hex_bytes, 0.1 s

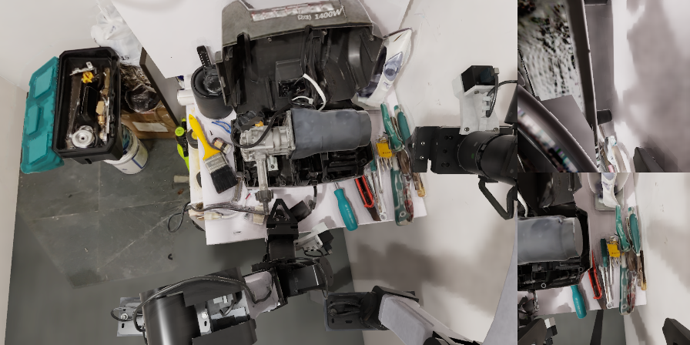R 299 510 207, -2 88 48, 100 2 1, 92. L 55 783 151, -2 31 95, -1 95 -31, 48. Camera 817, 1 96 30, 100 -1 0

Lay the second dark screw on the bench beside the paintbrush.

800800800800800800000800800800800800800779
